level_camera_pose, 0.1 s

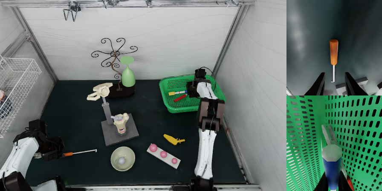R 310 831 749, -5 83 56, 13 56 -82, 18. L -405 812 322, 15 97 20, -19 -17 97, 38. Camera 878, 0 76 65, 100 0 0
R577708437495583556513556418018 L399703331515597520481483597038

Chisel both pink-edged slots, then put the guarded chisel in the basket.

R577708437495583556513556418034 L399704331514597519481484597044
